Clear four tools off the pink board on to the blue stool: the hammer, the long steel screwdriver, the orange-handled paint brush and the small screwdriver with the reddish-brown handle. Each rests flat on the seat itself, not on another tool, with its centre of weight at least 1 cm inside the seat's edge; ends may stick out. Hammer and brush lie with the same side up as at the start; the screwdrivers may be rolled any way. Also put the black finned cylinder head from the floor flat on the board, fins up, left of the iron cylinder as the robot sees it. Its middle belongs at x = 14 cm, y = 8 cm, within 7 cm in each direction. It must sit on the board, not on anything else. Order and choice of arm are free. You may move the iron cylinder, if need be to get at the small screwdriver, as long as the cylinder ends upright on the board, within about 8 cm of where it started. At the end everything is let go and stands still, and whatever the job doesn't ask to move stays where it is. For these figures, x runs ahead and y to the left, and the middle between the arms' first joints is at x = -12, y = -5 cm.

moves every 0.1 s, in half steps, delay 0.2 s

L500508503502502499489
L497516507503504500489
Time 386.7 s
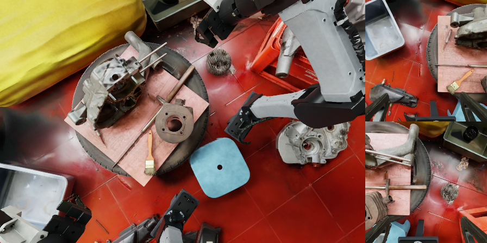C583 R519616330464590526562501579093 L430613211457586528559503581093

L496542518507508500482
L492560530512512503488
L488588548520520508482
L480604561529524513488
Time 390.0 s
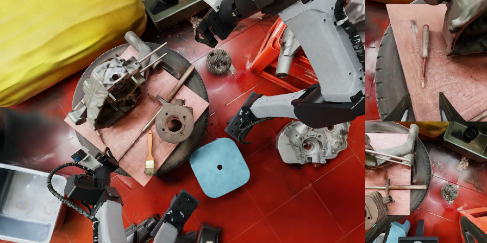C583 R519616330464590526562501579093 L423684245470566569581479555039

L475504530505500506500
L473502527505498506500
L474504526503498508500
L476508522
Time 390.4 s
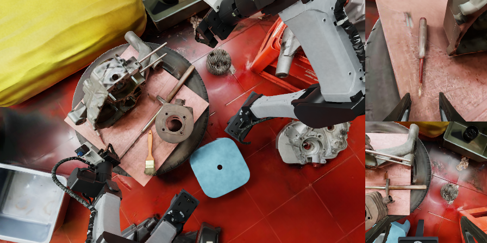C583 R519616330464590526562501579093 L422688249473567570582478553039

L480512520
L484512509497496500483
L491512501496496498484
L495512496495496496491
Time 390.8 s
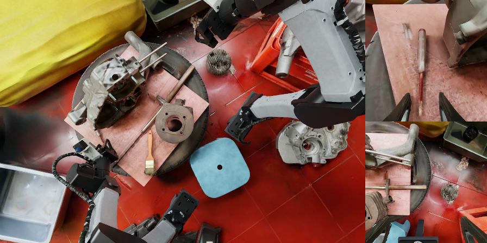C583 R519616330464590526562501579093 L419688253471563572583479552035

L496510495494496499500
L496510495494496499500
L496510495494496499500
L498508494496498498478
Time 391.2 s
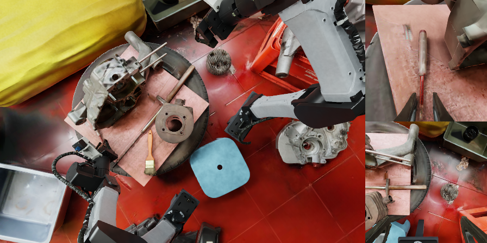C583 R519616330464590526562501579093 L419689254471563572583479552023

L498508494495498496478
L499506496496498498492
L501506494
L501506494
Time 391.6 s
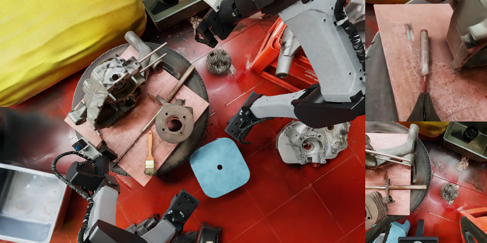C583 R519616330464590526562501579093 L418689254470564571582480553004

L504506495
L504506495
L504506495
L504504495
L502504496
L504504495
L504504495
L502504496
L502504496
L503504498
L503504498
L503504498
L502504496
L502504496
L502504496
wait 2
L506494491
L507486483
L513474471500500500535
L516462464502502499535
L511458467504502502524
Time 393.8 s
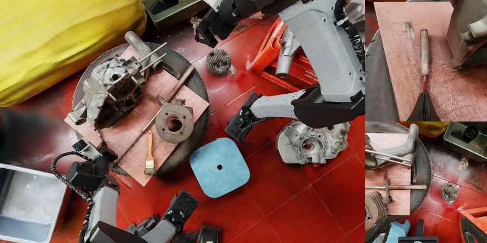C583 R519616330464590526562501579093 L419689253471565570582480553004

L502456476506502505500
L496458498510506510500
L490458510511508512500
L483456517513508515500
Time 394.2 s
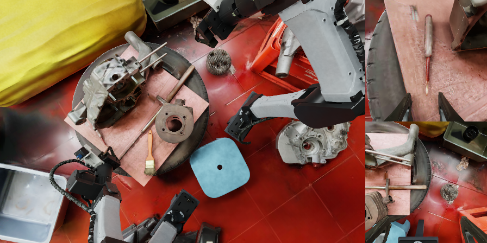C583 R519616330464590526562501579093 L423688245473571565579477557037

L481456518513506515500
L482456520515506514500
L481456521515506514500
L481456521515506514500
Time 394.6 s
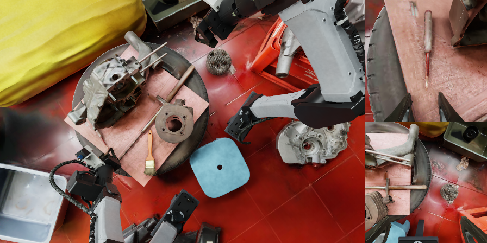C583 R519616330464590526562501579093 L424689244474572565579478557037

L480460520513504515500
L483468517512504513500
L485478513509502509500
L489488508505502506500
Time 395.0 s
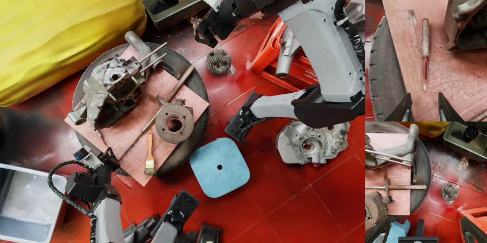C583 R519616330464590526562501579093 L423685245473568568581478554037

L494494505
hold
L502504499
L502504499
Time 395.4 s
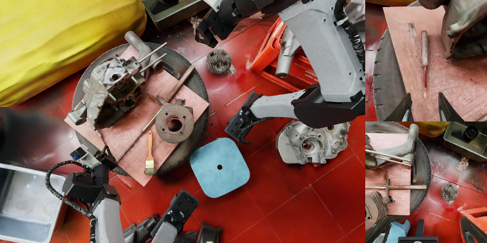C583 R519616330464590526562501579093 L421683247471565570582480553037

L502504499
L503504498
L503504498
L502504499
L502504499
L502504499
L502504499
L502512503499498498500
L503520510499496498500
L497528517
L495534521
L492536523498496497500
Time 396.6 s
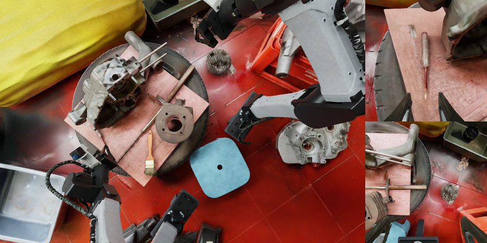C583 R519616330464590526562501579093 L421682247470564571583480553037

L487528527
L483522527
L483520527
L488516518502496499484
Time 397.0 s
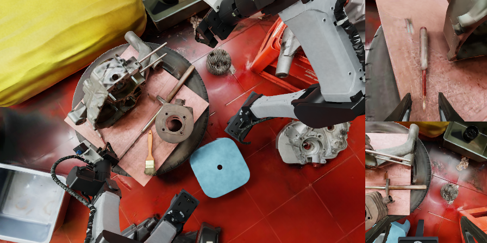C583 R519616330464590526562501579093 L421688250471566570582480553037

L491512511502496499484
L498512504500496497491
L500512503
L500512503
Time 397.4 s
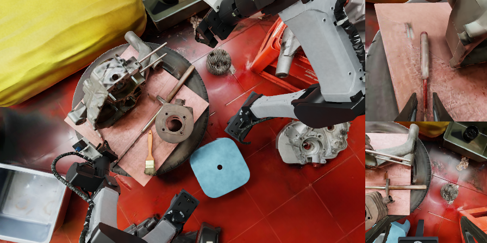C583 R519616330464590526562501579093 L419688253470565570583480553022

L500512503
L501510502498496497478
L503508500498498497478
L502506499499498498493
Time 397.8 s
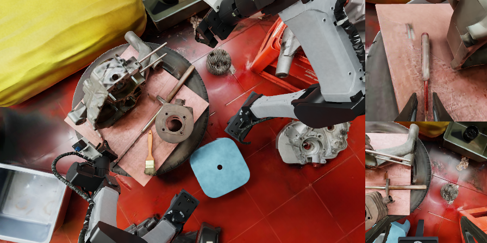C583 R519616330464590526562501579093 L418689253470564570582480554015

L500506497
L500506497
L502506496
L503506498
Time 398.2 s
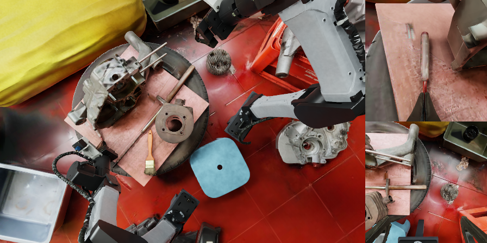C583 R519616330464590526562501579093 L418689253469564570582480554004

L502506496
L505506496
L505506496
L505506496
L505504496
L505504496
L505504496
L505504496
L503504498
L503504498
L503504498
L503504498
L503504498
L503504498
L499496491
L493490487
L488480479
L483472473
L472456458
L463440453
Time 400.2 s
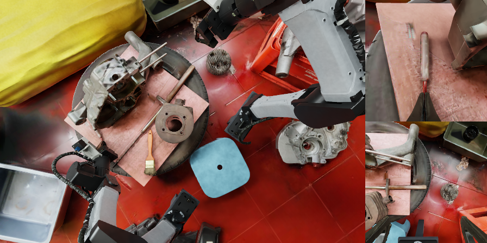C583 R519616330464590526562501579093 L418689252470565570581479554004

L467424455501500504498
L476410463504502509498
L493402480507502513498
L501404492511502515498
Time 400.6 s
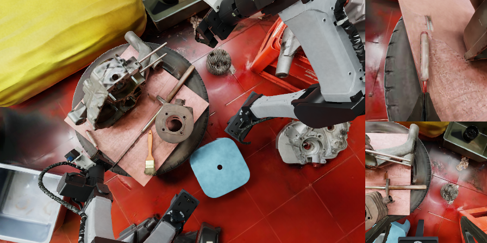C583 R519616330464590526562501579093 L415687243471570565577477559004

L513410498511498515498
L522422496508496514498
L544428496507492513498
L554424500508488514498
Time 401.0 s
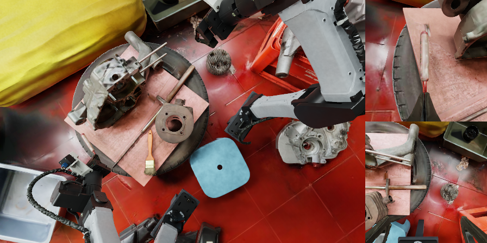C583 R519616330464590526562501579093 L418677239468569565577479560004

L564424503508488514498
L562424504508486514498
L557432503507486513498
L556440502507488510498
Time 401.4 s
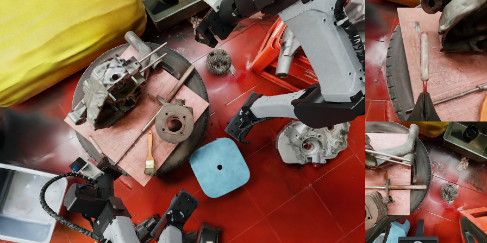C583 R519616330464590526562501579093 L430671238464568564576481563004

L576440499507490510498
L598436499507492510498
L622432498510500510498
L629434494511502509498
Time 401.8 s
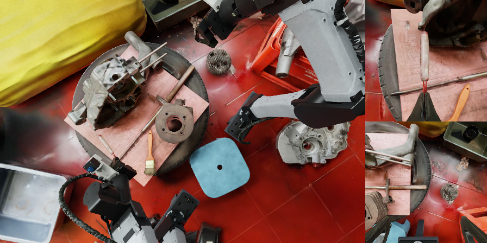C583 R519616330464590526562501579093 L444664239461567563575483564004

L623448485509506506498
L615458481508508504498
L599464480510510503498
L592464483510510503498
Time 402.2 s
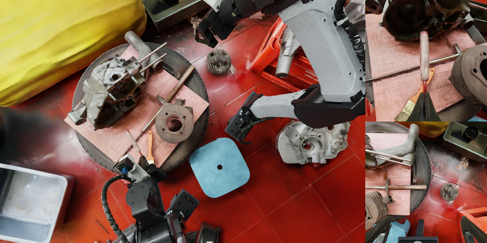C583 R519616330464590526562501579093 L469656240468562571584484552004

R497506500500494500492 L584460486514510502498
R496512498500488500492 L582456490518512502498
R489530498500472500488 L580452494522510499498
R479540495500456503492 L582452497525508497498
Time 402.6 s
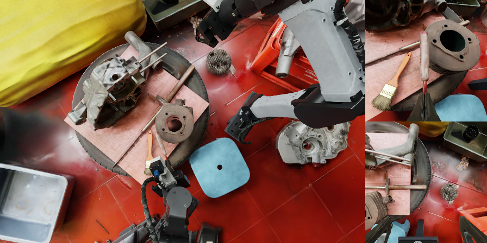C583 R519616330465590526561501579088 L490657237480564574592487537004

R471556494501434509488 L592464498523506494498
R464564494504418512492 L599478500520502490498
R456574490503404515488 L603500499518496487498
R450578489504396519491 L607514502517488483498
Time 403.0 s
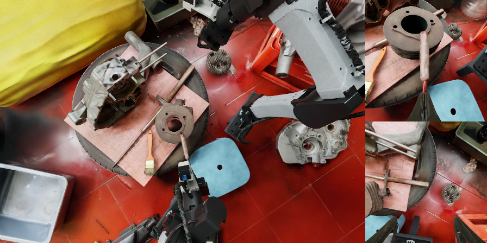C583 R519626329463592515545503589073 L508658233491563577597489520004

R448588486504394522487 L604528504518482477498
R450596482503394525492 L598540503517476473498
R453596480501394529500 L589548500517472468498
R455594478499394533500 L585558498515472467498
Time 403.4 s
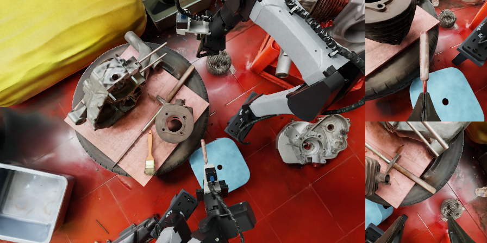C583 R514641328458591494500507600057 L523669229490566575599497516004

R461590476496400535500 L578568495514472465498
R466588473493404535500 L574578493511474465498
R466586463492416533500 L566580496511478465498
R463588453489426530500 L560582501511482465498
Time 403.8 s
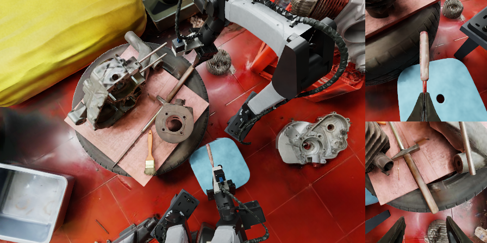C583 R508659327459586470452508587055 L532686225483566573597497525004

R461576446492448526500 L554570506511486467498
R461568442492464520500 L547558508512490472498
R467544455493482515500 L541536510510494476498
R472528468494492512500 L538520512509496479498
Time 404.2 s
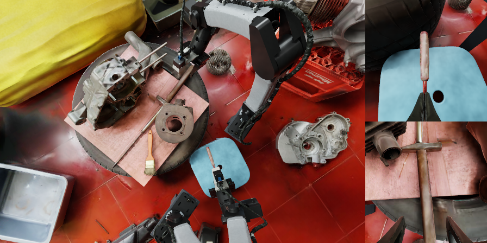C583 R504673323465582455427506568055 L535701223481567572594492532004

R480514480493498507500 L534502513509498481498
R488506484491500504500 L528494512508498487498
R493500483490500503500 L521490509507498490498
R496500481487500502500 L517490510507498493498
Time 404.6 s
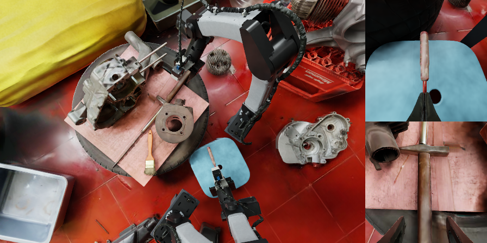C583 R500680318464581454421500561055 L538707223484567573593485534004

R498498480486502501500 L516490508505500494498
R499498478486502501500 L514490509506500495498
R502498482487500499500 L513490508505500496498
R503498483492500499500 L510490507
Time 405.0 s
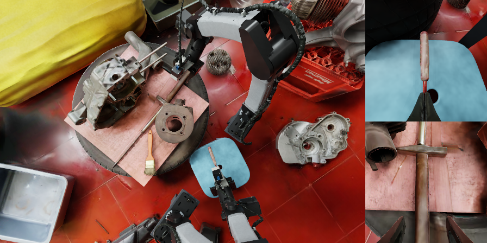C583 R499680318463580453421499561055 L538707223485567573592482535004

R503498488493500497500 L506492505
R504498492 L502496503
R505498496 L501496502
hold
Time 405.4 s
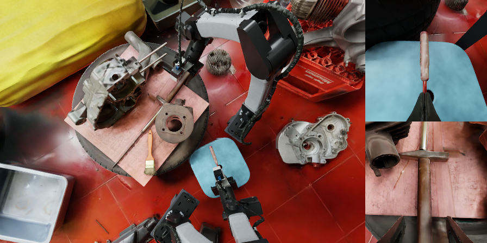C583 R499680316463578450421501561055 L540707224486566574592481534004

hold
hold
hold
hold
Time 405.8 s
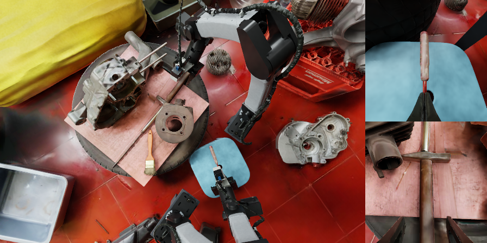C583 R499680316463578449421502561055 L540706224486565574592481534004

R499510496 L501508502
R496518488500502500500 L500518503
R488532479503504500500 L500532503
R474542477504504502500 L494544502
R466540483506504505500 L493544500
R463534493507504507500 L496538501
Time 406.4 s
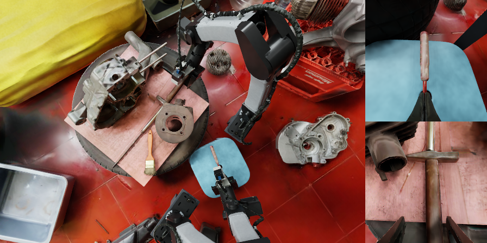C583 R500682313465578448421506562055 L541707224487565575592479534004

R466528497506504508500 L497530502
R470526499506504508500 L497528502
R475516503505502506483 L497520502
R482512506506502505483 L494516502
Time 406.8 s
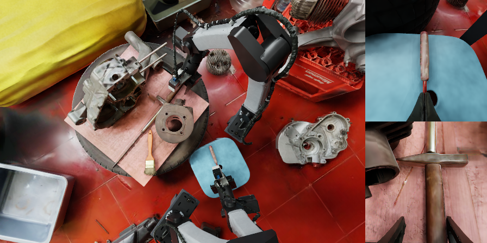C583 R497688308464578448422506562055 L540713224487565575592480534004

R487512507506500501491 L493512500
R494512505 L490512500
R494512505 L488512501
R494512505 L488512501
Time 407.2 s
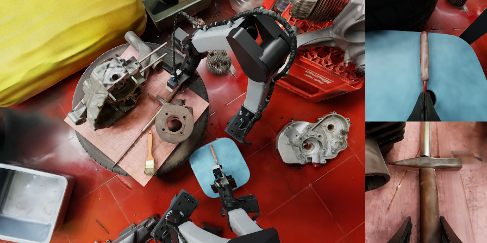C583 R495688308462577449423504563039 L541714224488565575592478534004

R495512506506498501461 L490510500499500506514
R497510507504498499461 L493508497498500504513
R505510504502500496477 L495506496498500501510
R505510504502500496477 L494508495
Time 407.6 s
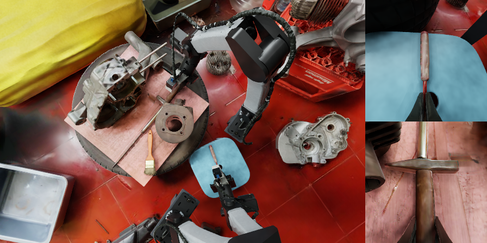C583 R494689309460577450423502563024 L541714225487564576592479534010

R505510504502500496476 L493508493
R505510504 L493508493
R505510504 L494508495
R505510504 L496506495
R505504506502504496490 L499498491
R504498509502508496490 L499490488
R505498514502516496490 L500472483
R507496517503522498490 L499454478
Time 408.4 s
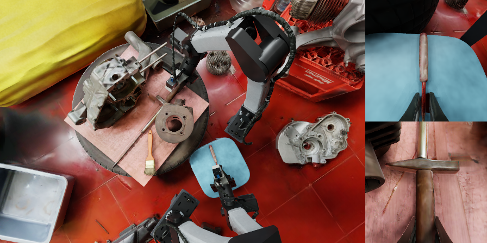C583 R494689309460577450423502564024 L541714225487563576592478534015

R508496521506526498490 L502422482494500499500
R508498521505526496490 L505398489495498496500
R510496527505532496490 L489384513486496498500
R512496533505538496490 L472384530478496504500
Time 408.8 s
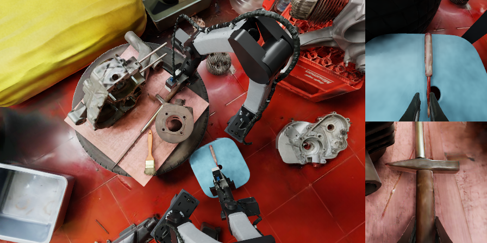C583 R494689309457576452428502569024 L539709222486567573592482534015

R514492539506536495490 L441386545467500509500
R512486541506532495490 L427390545459508512500
R513474542506530495490 L402396531457520512510
R515462541506530495490 L388402516457530512510
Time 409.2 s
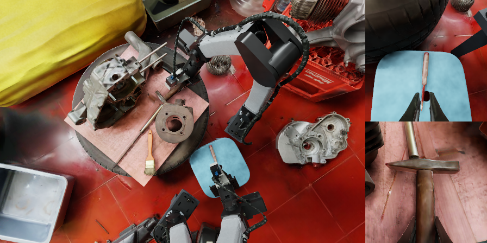C583 R495689310451576457438504578024 L535692228485576563589482542015

R517450537505534496490 L380416498459538512514
R515440531503536500490 L382426487463544510510
R516432518498540504490 L392438480469546508515
R512428513497544507490 L399444479475546506510
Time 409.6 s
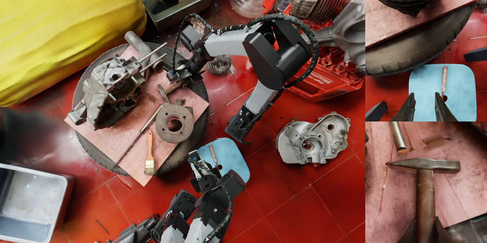C583 R498687314450579465449507586024 L514678232485587547590492543030

R512426506496548508490 L407448481481546504514
R511426505494550509490 L411450486487546502510
R509426506495552511490 L413450489492546503514
R507428507497552512490 L414452490497546502510
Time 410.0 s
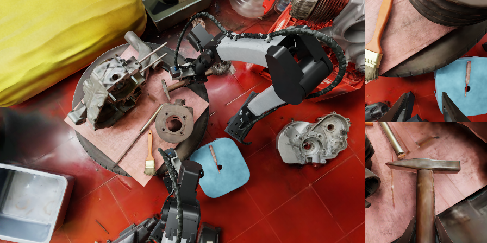C583 R502681313447580473468511594024 L494673229488594532594499535048

R506428505498548514490 L419458494502548503514
R506426501498544514490 L423464499504548505510
R504426499499540516490 L435482505506548505506
R507426490499536513490 L442496515507546507500
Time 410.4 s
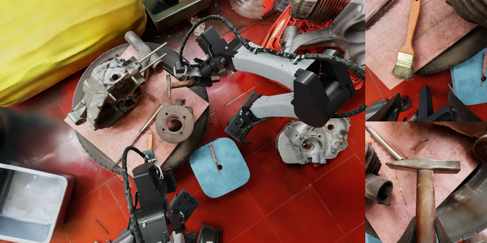C583 R507674311442580484492515599024 L478669225493596526597500526066

R509428479499528513490 L457522526510538507500
R512428472499520513490 L465538540514530509500
R514428465501512514490 L474536543517520510500
R517428458501504512490 L479526540518512512500
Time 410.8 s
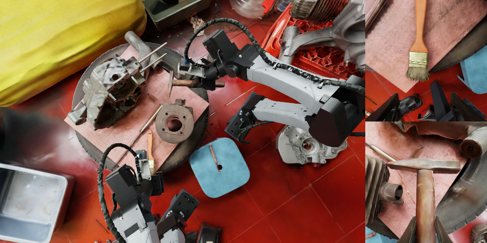C583 R509667307438578492508516598024 L471674223501598521599497510069

R518426443504488512490 L478502538519506513500
R516422434507476513490 L479488535519504513500
R513418426509462513490 L482484530515502511500
R510414419512452516490 L485484523514502509500
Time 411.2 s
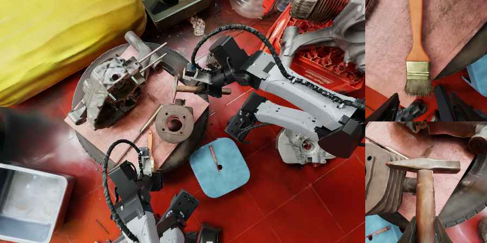C583 R514661299439579490509519598024 L470681225502597522600497504069

R510424409510440517490 L488484521513502508500
R512432400510432517490 L488484518512502506500
R513442392508424519490 L492484516510502507500
R514448386510418520490 L492486513509500506500
